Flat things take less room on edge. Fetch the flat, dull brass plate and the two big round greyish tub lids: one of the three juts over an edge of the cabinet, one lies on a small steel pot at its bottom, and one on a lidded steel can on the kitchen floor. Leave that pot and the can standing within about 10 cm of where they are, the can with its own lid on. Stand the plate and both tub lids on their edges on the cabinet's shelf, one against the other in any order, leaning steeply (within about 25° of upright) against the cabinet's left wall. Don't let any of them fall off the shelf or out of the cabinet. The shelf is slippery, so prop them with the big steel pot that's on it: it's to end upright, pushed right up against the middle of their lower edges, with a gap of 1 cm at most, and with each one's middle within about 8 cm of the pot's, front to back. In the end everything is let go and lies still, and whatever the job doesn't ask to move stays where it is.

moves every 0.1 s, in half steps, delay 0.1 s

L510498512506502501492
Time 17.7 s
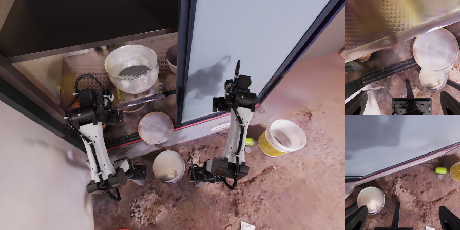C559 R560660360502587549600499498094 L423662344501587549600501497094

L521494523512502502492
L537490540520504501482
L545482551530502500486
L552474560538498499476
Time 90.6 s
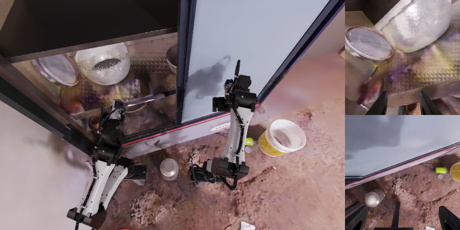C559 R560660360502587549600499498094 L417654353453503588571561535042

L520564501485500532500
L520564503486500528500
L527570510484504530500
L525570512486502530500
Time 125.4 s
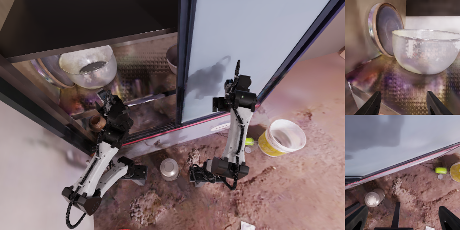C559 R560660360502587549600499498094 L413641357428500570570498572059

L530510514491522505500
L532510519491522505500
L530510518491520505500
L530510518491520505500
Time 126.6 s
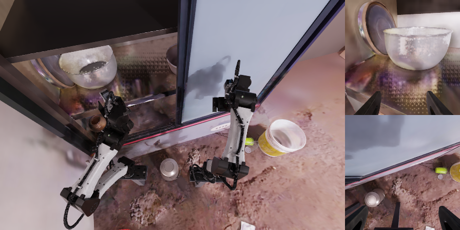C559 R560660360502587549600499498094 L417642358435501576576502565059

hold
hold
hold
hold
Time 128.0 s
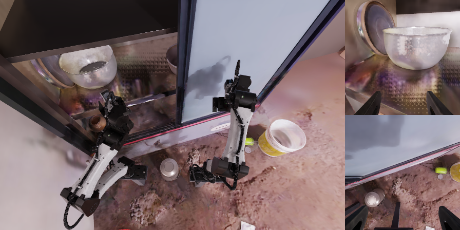C559 R560660360502587549600499498094 L417642358435501576576502565059

done
